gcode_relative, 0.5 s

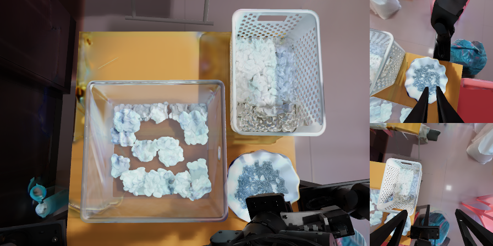R 278 -448 319, 47 1 -88, 1 -100 0, 92. L 33 -206 162, 7 -59 -80, -99 -11 -1, 16. Camera 165 -30 651, 13 -1 -99, -13 -99 0

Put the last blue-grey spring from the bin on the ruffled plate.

T2 G91 G1 X0.0 Y-0.3 Z0.3 A0.0 B0.0 C0.0 S16.3
